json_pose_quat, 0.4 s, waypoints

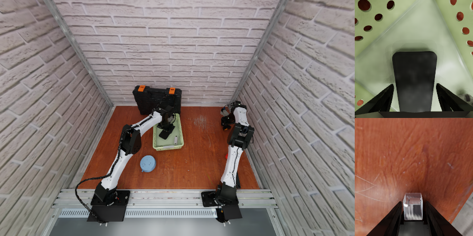R 517 -471 15, 17 6 -98, 26 -97 -2, 43. L 450 17 24, 13 -8 -99, -48 -88 0, 80. Camera -48 -61 800, 63 0 -78, 0 -100 1
{"right": {"position": [0.517, -0.471, 0.015], "rotation": [0.020, -0.988, -0.128, -0.088], "gripper": 0.043}, "left": {"position": [0.450, 0.017, 0.024], "rotation": [0.021, 0.966, -0.249, 0.073], "gripper": 0.080}}

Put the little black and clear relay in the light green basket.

{"right": {"position": [0.519, -0.472, 0.041], "rotation": [0.019, -0.987, -0.130, -0.097], "gripper": 0.000}, "left": {"position": [0.448, 0.018, 0.095], "rotation": [0.023, 0.965, -0.249, 0.077]}}
